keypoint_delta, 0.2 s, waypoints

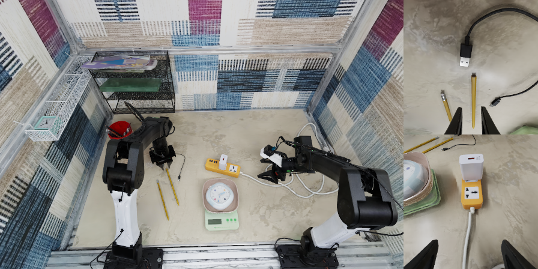R 245 778 458, -76 60 23, 32 4 95, 75. L -170 818 494, 4 99 -15, 93 2 37, 22. Camera 875, -1 77 64, 100 1 0

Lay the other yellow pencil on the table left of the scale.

R500500500499499496502499504 L498459494506500508498501504
